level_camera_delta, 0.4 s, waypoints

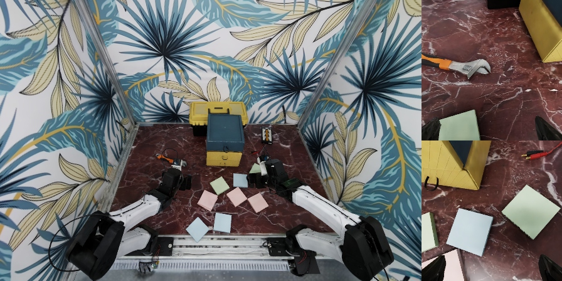R 247 780 416, -24 77 59, 97 14 20, 94. L -135 798 432, 13 60 79, 99 -1 -16, 94. Camera 877, 2 77 64, 100 -2 0

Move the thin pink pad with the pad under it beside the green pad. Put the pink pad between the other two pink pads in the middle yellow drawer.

R438541410484457475500 L625521379450526515500
